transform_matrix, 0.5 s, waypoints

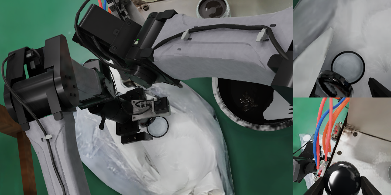R 372 81 376, 60 9 -80, 16 -99 1, 59. L 335 168 38, -12 -36 -92, -98 20 5, 87. Camera 18 -5 1013, 36 15 -92, -24 -94 -25
right matrix: 0.788 0.156 0.595 0.372 0.128 -0.988 0.088 0.081 0.602 0.006 -0.799 0.376; gripper: 0.059
left matrix: -0.163 -0.979 -0.120 0.335 -0.911 0.196 -0.362 0.168 0.378 0.050 -0.924 0.038; gripper: 0.087

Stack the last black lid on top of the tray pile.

right matrix: 0.810 0.166 0.562 0.365 0.136 -0.986 0.096 0.081 0.570 -0.002 -0.822 0.364; gripper: 0.052
left matrix: -0.179 -0.980 -0.087 0.346 -0.907 0.198 -0.371 0.167 0.381 0.012 -0.925 0.034
